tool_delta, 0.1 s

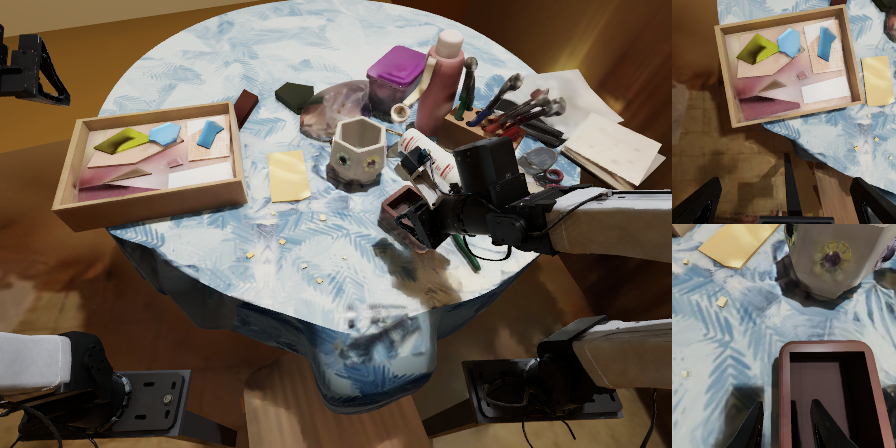R 139 492 367, -48 72 51, 73 1 68, 36. L -361 250 348, -1 89 45, 100 -2 5, 95. Camera 558, 2 82 58, 100 -2 0

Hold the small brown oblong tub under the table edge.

R497501519499503500501
